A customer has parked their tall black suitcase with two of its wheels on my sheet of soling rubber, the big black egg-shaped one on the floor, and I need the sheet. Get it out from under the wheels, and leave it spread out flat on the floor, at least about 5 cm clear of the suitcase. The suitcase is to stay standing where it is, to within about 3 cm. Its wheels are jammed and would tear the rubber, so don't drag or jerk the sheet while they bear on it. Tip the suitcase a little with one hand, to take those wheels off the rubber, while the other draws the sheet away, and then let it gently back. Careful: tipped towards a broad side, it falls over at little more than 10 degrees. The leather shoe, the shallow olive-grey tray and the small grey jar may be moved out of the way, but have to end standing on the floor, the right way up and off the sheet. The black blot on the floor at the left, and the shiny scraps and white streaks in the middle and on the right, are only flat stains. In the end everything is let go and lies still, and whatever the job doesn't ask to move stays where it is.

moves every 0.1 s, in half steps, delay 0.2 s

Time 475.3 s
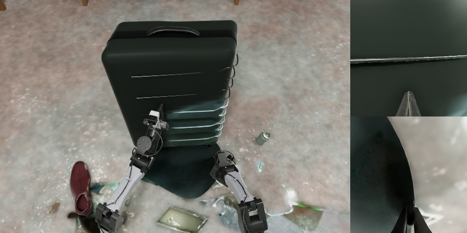C562 R559852340497598519584513447010 L485737389528469591596499471000

R681470417490498475491 L503530512492498505500
R675468420492498474491 L503530512492498505500
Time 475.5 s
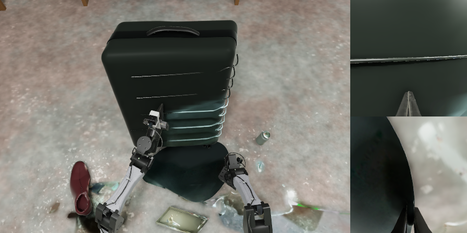C562 R570851336497598517583512446010 L485737389528469591596499471000

R671466422494496474491 L503530512492498505500
R667464426496496476491 L503530512492498505500
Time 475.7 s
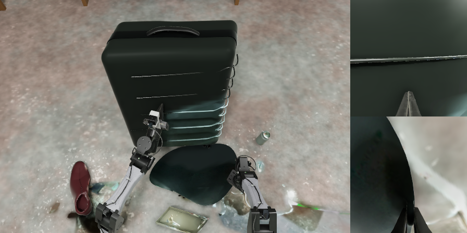C562 R580851331498599516583511445010 L485737389528469591596499471000

R663464428498494476491 L503532512492498505500
R662464431498494476491 L503530512492498505500
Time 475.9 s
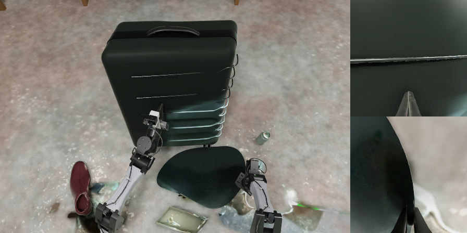C562 R590851327497599515583510445009 L485737389528469591596499471000

R660464433500492474491 L503532512492498505500
R660462435500492474491 L503530512492498505500
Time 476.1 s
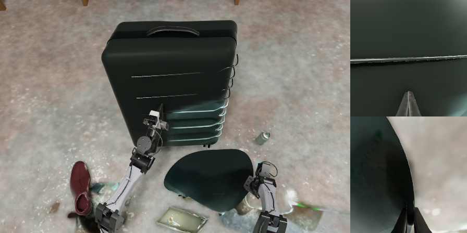C562 R599851323497599514582510444009 L485737389528469591596499471000

R662462437502490472491 L503530512492498505500
R664460440502490472491 L503530512492498505500
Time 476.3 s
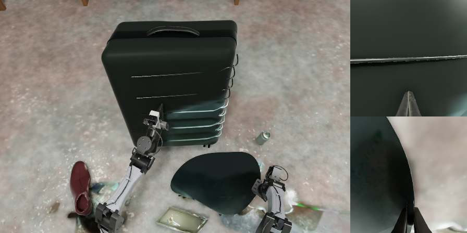C562 R608851318496599513582511443009 L485737389528469591596499471000

R668460444502490472491 L503530512492498505500
R671462450502488470491 L503530512492498505500
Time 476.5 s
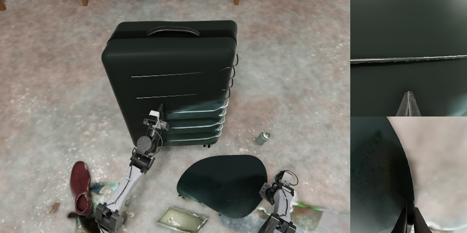C562 R616850313495599513581512442009 L485737389528469591596499471000

R673470454502486470491 L503530512492498505500
R664470460504486470491 L503530512492498505500
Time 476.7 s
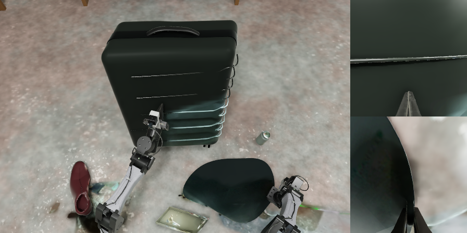C562 R625850308494599512580512442009 L485737389528469591596499471000

R658466465504488468491 L503530512492498505500
R638466472504488466491 L503530512492498505500
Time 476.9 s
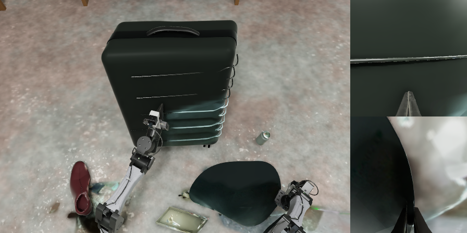C562 R632850305493599512581513443009 L485737389528469591596499471000

R625466477504490466491 L503530512492498505500
R607466484503492464491 L503530512492498505500
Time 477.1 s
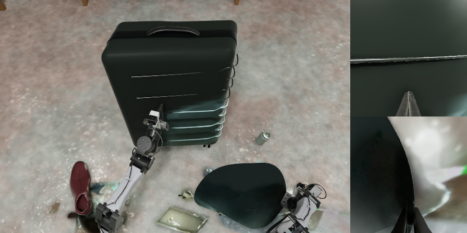C562 R638850303492599513581514444009 L485737389528469591596499471000

R595466489503492464491 L503530512492498505500
R590466492503494464491 L503530512492498505500
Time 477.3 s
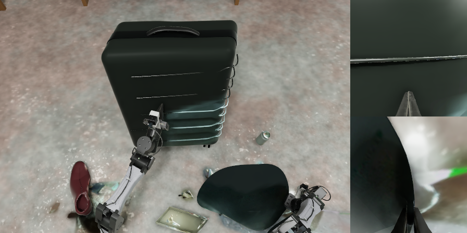C562 R640850302492599513582514444009 L485737389528469591596499471000

R588466492501494464491 L503530512492498505500
R588466492503494464491 L503530512492498505500
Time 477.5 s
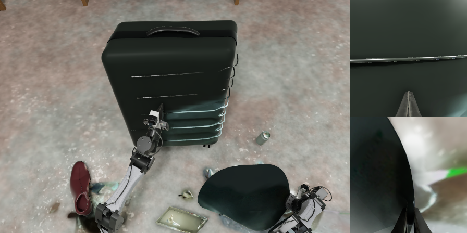C562 R640850302492599513582514444009 L485737389528469591596499471000

R588466494503494464491 L503530512492498505500
R588466492503494464491 L503530512492498505500
R588466492503494464491 L503530512492498505500
R578468495503494464491 L502536502492498505500
R566472495503494464491 L499542492492498505500
R550476496503494464491 L499548482492498505500
R534480498501494464491 L498546472492498505500
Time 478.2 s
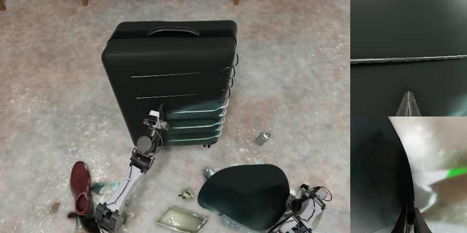C562 R640850302492599513582514445009 L485738389528469591596499471000

R528478498501496464491 L495528462496498502500
R520478499502496468491 L495510452
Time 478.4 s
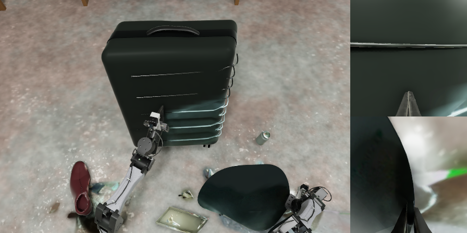C562 R640851302494599514582513445009 L485744389529473592595500470000

R524476496502496474519 L494494446
R524476496502498478519 L494480444506496498500
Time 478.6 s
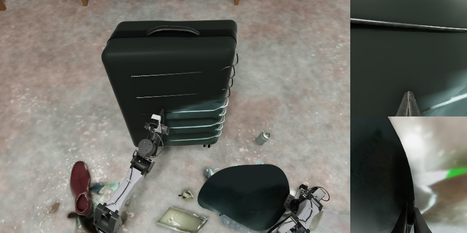C562 R640851302498599513583509445009 L486749387530477593595501470000

R526470498503498482531 L500464442508496495500
R518464505507496485517 L508452443510496495500
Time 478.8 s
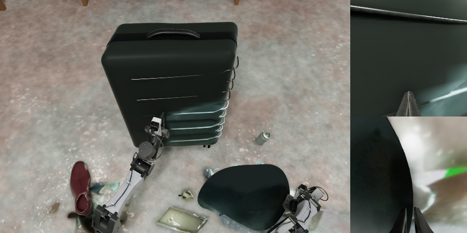C562 R641852301502599511583505445027 L486750384530478593595501470000

R513446507509496487516 L502448420512496495514
R511430509511496487508 L495446396512498495505
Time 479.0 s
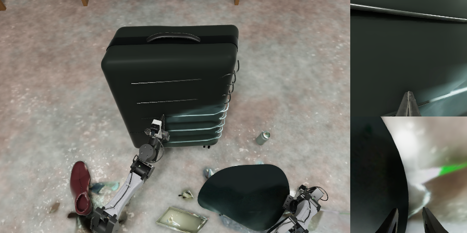C562 R641852300503600509583503445043 L486751383529479594596501471000

R502394502513496487518 L481448371514498495517
R494368496513496489514 L462434362519496491514
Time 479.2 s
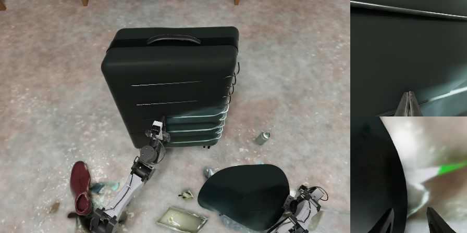C562 R641851299503600509583502445050 L487754379529483594596502471007

R475348482511496489521 L450426365523496488535
R455342465510496493514 L447414367529498484525
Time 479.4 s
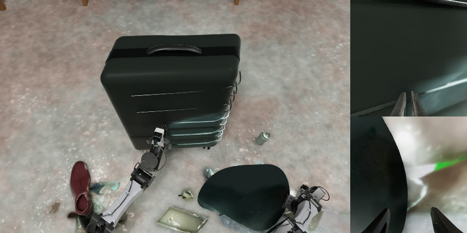C562 R641844299505599510583501445064 L486759371530488595595503470019

R441358454506496498517 L445404372533498482537
R439374452504496500510 L445402374535498480525
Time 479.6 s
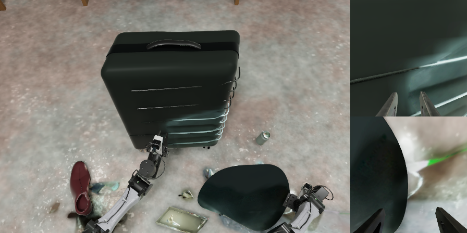C562 R639832298508599512583500445077 L484762364530491595595505471044

R445404462504496500509 L450402383535498480528
R456424469 L454404393535498478516
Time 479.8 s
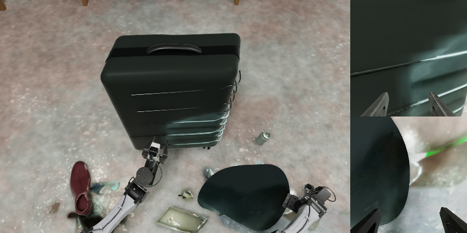C562 R635823295508599513583500445087 L481763357530491595595505471068

R471448480504496498500 L460404413533498478516
R485460491506496496500 L465406424533498478508
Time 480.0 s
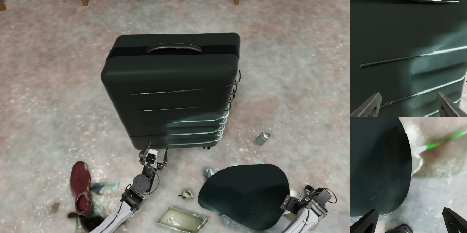C562 R632818292507599511584501445091 L479763351530490595595506471084

R494468496508496495500 L470404440531498480500
R500470500510496493500 L474404448531498480500
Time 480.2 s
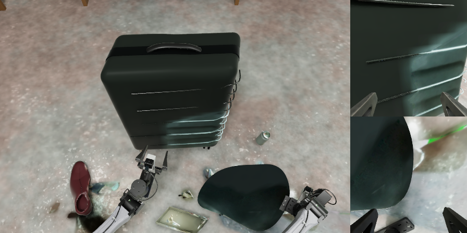C562 R630817291505599510584501445091 L478763348529489595596505471091

R502470504511496491500 L477402452531500480500
R502470506511496491500 L477404454531500480500
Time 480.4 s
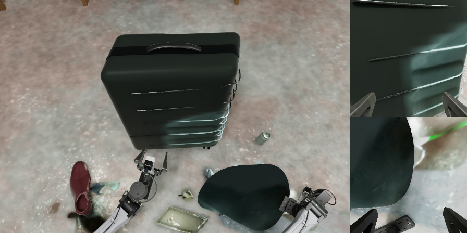C562 R629817290504599509584501445091 L477763348529489595596506471091

R502472506511496491500 L479402453531500478500
R502480504508498493500 L479402453531500478500
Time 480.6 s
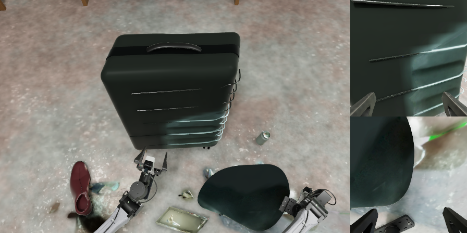C562 R629816290506599510584501446091 L477763348529489595596506472091

R502492502 L479406457529500478500
L480424469525500482500
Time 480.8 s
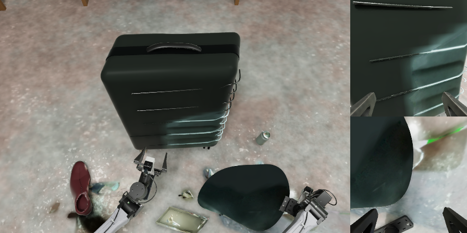C562 R630813290509599513585499447091 L477761346529486595596505471091

R502502504 L485450483517500487500
R500502504 L495474492509500491500
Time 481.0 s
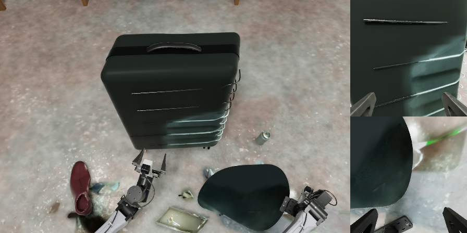C562 R630813290509599513585499447091 L475754343528478593596503472091

R500502504 L500490498
R500502504
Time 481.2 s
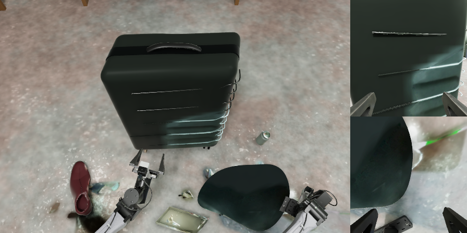C562 R630813290509599513585499447091 L474751342527474593596501472091

R500502504
L502504502
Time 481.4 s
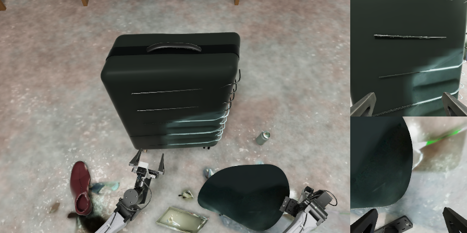C562 R630813290509599513585500447091 L474750342527473592596500472091

L504506502
L504506502
